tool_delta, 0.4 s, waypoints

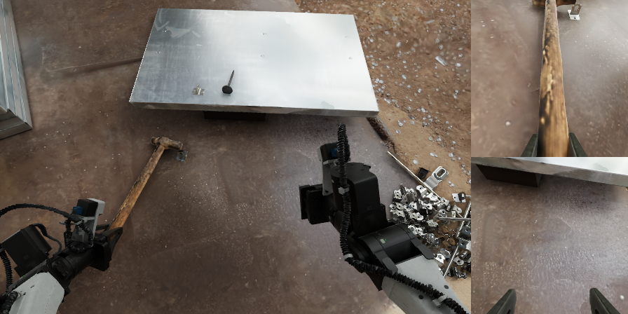R 173 656 258, -12 72 68, 98 0 18, 70. L -276 771 196, 36 64 67, 93 -18 -33, 26. Camera 813, 0 90 44, 100 0 0

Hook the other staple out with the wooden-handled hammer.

R500500500500500500501 L508449458515511514474
